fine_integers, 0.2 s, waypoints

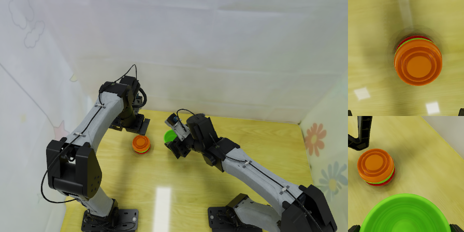R 261 -7 152, 49 58 -65, 76 -65 -1, 77. L 297 153 144, 2 -2 -100, -26 -97 2, 92. Camera -86 5 852, 54 -2 -84, -2 -100 1
26107,-737,15193,-23336,-10714,-10650,7740,29718,15305,14434,30952,-4021,391,9220

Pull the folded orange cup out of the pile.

25898,-830,15934,-22994,-10857,-10891,6252,29636,14348,12522,31045,-4330,-369,9220
